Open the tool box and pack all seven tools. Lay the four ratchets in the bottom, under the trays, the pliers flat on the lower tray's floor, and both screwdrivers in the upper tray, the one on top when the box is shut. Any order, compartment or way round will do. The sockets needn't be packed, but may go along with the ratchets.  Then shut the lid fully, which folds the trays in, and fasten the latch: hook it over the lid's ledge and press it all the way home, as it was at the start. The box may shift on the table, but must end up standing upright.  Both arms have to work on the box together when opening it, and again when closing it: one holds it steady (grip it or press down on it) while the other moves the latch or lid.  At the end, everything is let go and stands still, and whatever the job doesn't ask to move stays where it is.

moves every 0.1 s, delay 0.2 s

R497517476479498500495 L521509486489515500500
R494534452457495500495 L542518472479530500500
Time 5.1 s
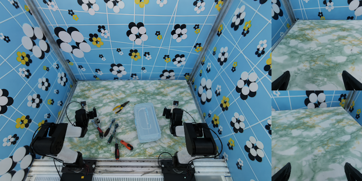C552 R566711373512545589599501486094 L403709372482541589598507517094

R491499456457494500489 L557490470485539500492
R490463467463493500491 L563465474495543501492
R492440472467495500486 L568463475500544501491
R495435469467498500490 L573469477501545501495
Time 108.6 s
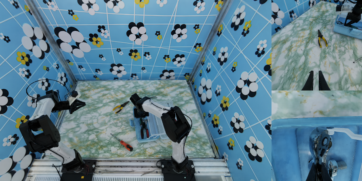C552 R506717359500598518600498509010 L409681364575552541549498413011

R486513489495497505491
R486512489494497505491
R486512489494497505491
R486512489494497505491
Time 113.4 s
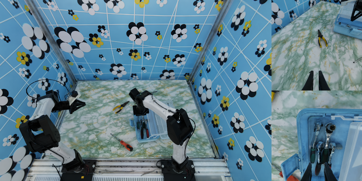C552 R502700354495599512599503516023 L409681364575552541549498413011

R463475438503465500506
R463488443504465501508
R464501444504464501505
R472519444502466499508
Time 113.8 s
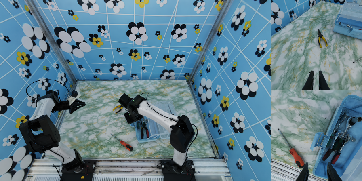C552 R489692335490599512588503548033 L409681364575552541549498413011

R476529446500469497505
R484526457500476497505
R488520467500481498500
R493513484500489499500
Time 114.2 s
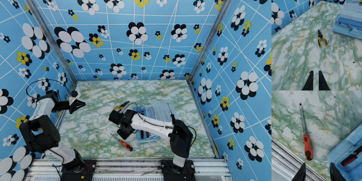C552 R481699315491599508565500576042 L409681364575552541549498413011

R497508494500494499500
R499503500
hold
hold
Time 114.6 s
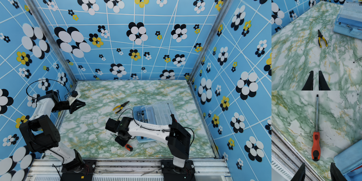C552 R478703309491599506556500583043 L409681364575552541549498413011

R502501500
R502501500
R502501500
R502501500
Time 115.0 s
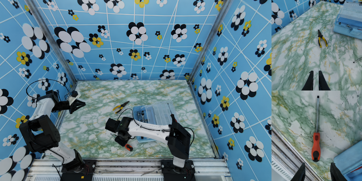C552 R478703309490599507555500584043 L409681364575552541549498413011

R502501500
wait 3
R491514503501503503500
R481527505502505507500
R483542504502505506500
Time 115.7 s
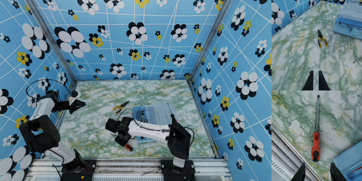C552 R478703309491599507554500584043 L409681364575552541549498413011

R486546502501504504500
R488538501501503503500
R488530502501502503500
R488520502502502504500
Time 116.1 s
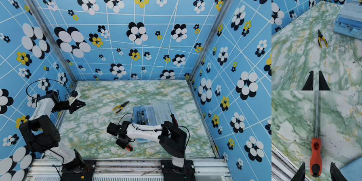C552 R478717309493600506557499583043 L409681364575552541549498413011

R490516502502502504500
R492511502501502503500
R494509501
R495505501
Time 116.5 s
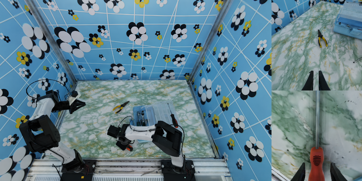C552 R477725309493600506557499582043 L409681364575552541549498413011

R496502500
R495500501
R495500501
R495500501
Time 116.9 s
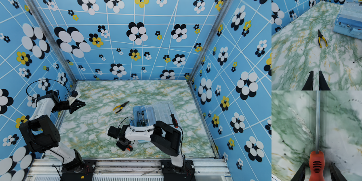C552 R477727309492600506557499582043 L409681364575552541549498413011

R495500501
R495500500501501501460
R497500500500501500460
R499500500500500499478
R499500499500500499480
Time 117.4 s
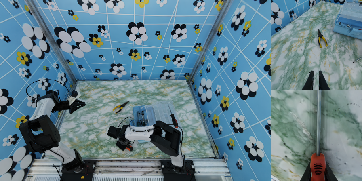C552 R476727310491599507558500581022 L409681364575552541549498413011

R499500499500500499480
R499500499500500499480
hold
hold
hold
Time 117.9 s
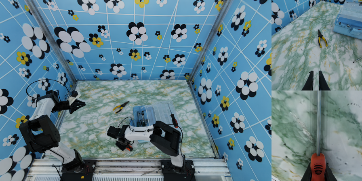C552 R476727310491599507558499581021 L409681364575552541549498413011

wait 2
R512485495498499495490
R524469491496499490490
R521448492496500491490
R515431496498500495490
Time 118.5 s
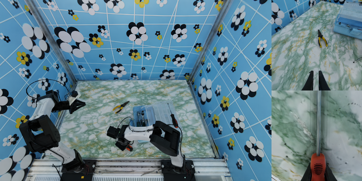C552 R476727309494600506558499581021 L409681364575552541549498413011

R511420502500503501490
R514418506501506503490
R533426514501512503490
R549434522501517503490
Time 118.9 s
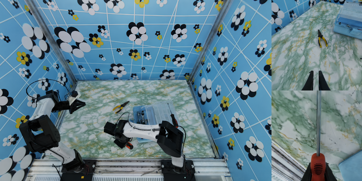C552 R477710309497600505558498581021 L409681364575552541549498413011

R567447531501521502490
R573456534502522502490
R578471532501522501490
R583484529500521499490
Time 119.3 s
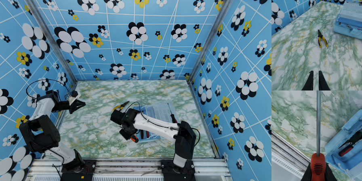C552 R489692317494600507571499570021 L409681364575552541549498413011

R584490529500521499490
R581490529501520500490
R576489531502520502490
R572491532503519502490
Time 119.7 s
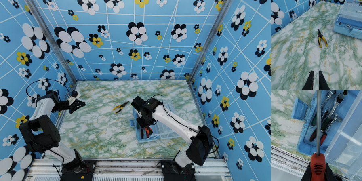C552 R514687329497600509588499547021 L409681364575552541549498413011

R566497527502518502490
R562503521502517501490
R545511513499512501490
R531518508497507501490
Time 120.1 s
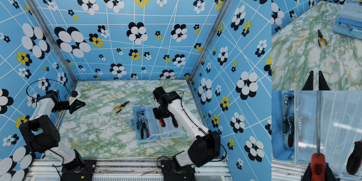C552 R538685341499599510598499521021 L409681364575552541549498413011

R514523509498502501490
R504526511
R501521508504499502490
R502516505507499502490
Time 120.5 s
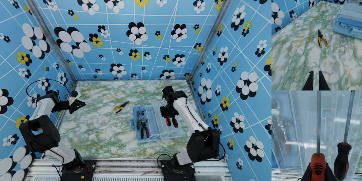C552 R547692344501600505599498511021 L409681364575552541549498413011

R503511499507500502490
R504505496507500502490
R504500497506500502490
R503498497505500501490
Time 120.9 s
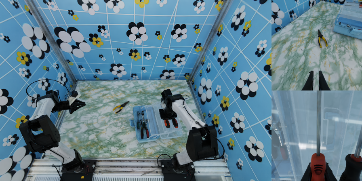C552 R547699344501600506599499511022 L409681364575552541549498413011

R503496498503500501490
R503496498503500501490
R503496498
R503496498
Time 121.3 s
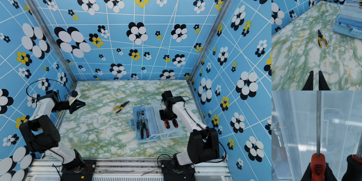C552 R547700344500600509599499511022 L409681364575552541549498413011

R503496499
R502496500
R501498501
hold
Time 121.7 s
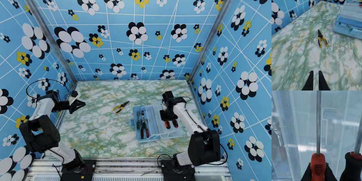C552 R548699343500599510599499511022 L409681364575552541549498413011

hold
hold
hold
R502501491496500499514
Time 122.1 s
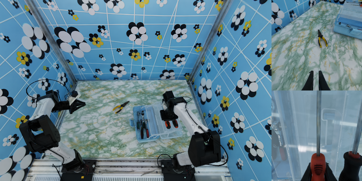C552 R548699343499599511599499511022 L409681364575552541549498413011

R504502481491500498513
R503486485493506499512
R503470490495512500500
R486456512502518502500
R471450529507523504500
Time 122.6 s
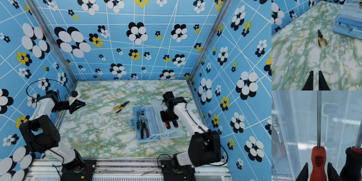C552 R548698341499600507599500510033 L409681364575552541549498413011

R452468534504525505500
R440488534500527505500
R437503531497529504505
R438506531497531503505
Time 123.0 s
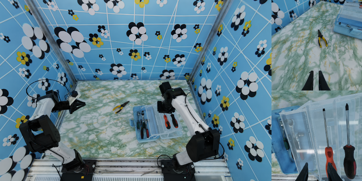C552 R538683351495599516600506493033 L409681364575552541549498413011

R440505531498531502505
R442505530498532501500
R447507524496532499500
R452510517494532496500
